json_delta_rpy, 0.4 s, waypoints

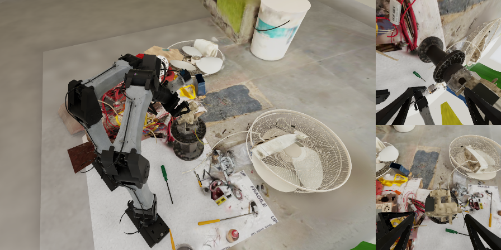R 335 12 342, 66 -15 -74, -22 -98 0, 95. L 320 121 234, 20 -60 -78, 65 -51 56, 95. Camera -5 -392 893, 41 44 -80, 73 -68 0

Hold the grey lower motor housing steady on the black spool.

{"right": {"position": {"x": -0.5, "y": -2.1, "z": 2.9}, "rotation": {"roll": -0.8, "pitch": -0.5, "yaw": -0.8}}, "left": {"position": {"x": 9.3, "y": -33.5, "z": -14.7}, "rotation": {"roll": -21.3, "pitch": 24.8, "yaw": 10.4}}}
